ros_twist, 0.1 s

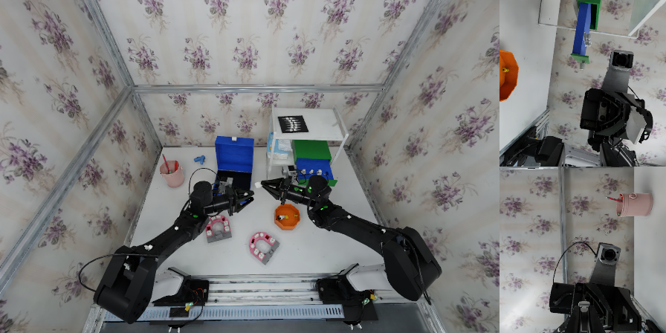R 300 -4 270, 37 93 -1, -3 0 -100, 7. L 273 49 229, 32 -94 -12, 17 -7 98, 28. Camera -119 65 882, 63 -2 -77, -1 -100 1

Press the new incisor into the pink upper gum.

right_twist: {linear: {x: 0.000, y: 0.000, z: 0.000}, angular: {x: 0.00, y: 0.00, z: 0.00}}
right_gripper: {position: 0.001}
left_twist: {linear: {x: -0.005, y: 0.001, z: 0.011}, angular: {x: 0.00, y: -0.05, z: -0.01}}
left_gripper: {position: 0.029}
